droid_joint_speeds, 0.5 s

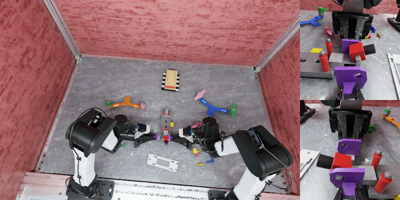R joints 22 113 28 48 -64 -35, 243 -47 36, -1 96 -27, 100 1 1, 15. L joints -21 120 24 69 64 20, 241 49 34, 3 -98 -21, -100 -5 7, 15. Camera 25 54 827, 47 3 -88, 8 -100 1

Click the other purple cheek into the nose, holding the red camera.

[0.00, 0.00, 0.00, 0.00, 0.00, 0.00, 1.00, -0.02, 0.08, 0.01, 0.01, -0.01, 0.01, 1.00]
